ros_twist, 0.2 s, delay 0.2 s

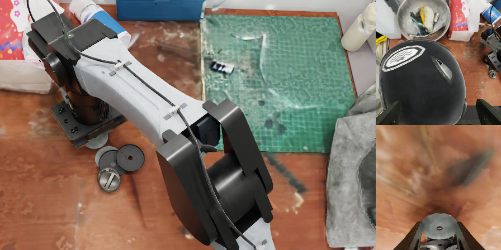R 362 51 25, 0 0 -100, 53 -85 0, 43. L 281 279 300, 47 2 -88, 1 -100 -2, 92. Camera 8 0 798, 43 -13 -89, -6 -99 11

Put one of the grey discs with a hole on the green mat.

right_twist: {linear: {x: 0.005, y: -0.142, z: 0.010}, angular: {x: -0.04, y: 0.03, z: 0.00}}
right_gripper: {position: 0.028}
left_twist: {linear: {x: 0.000, y: 0.000, z: 0.000}, angular: {x: 0.00, y: 0.00, z: 0.00}}
left_gripper: {position: 0.092}
